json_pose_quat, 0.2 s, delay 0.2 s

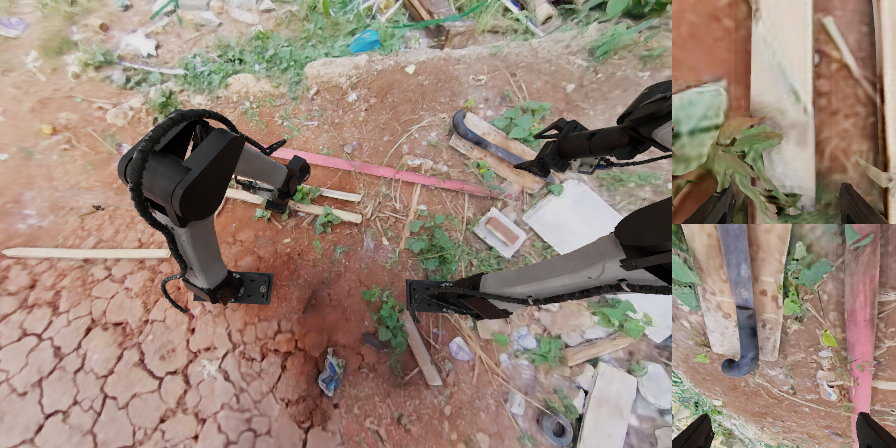R 400 -508 221, 45 9 -89, -83 40 -38, 85. L 298 246 24, 12 47 -88, 98 -17 4, 62. Camera 65 11 683, 23 1 -97, 4 -100 0
{"right": {"position": [0.400, -0.508, 0.221], "rotation": [0.218, -0.540, 0.808, -0.089], "gripper": 0.085}, "left": {"position": [0.298, 0.246, 0.024], "rotation": [0.145, -0.738, -0.627, -0.202], "gripper": 0.062}}

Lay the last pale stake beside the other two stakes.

{"left": {"position": [0.283, 0.256, 0.029], "rotation": [0.174, -0.743, -0.618, -0.188]}}
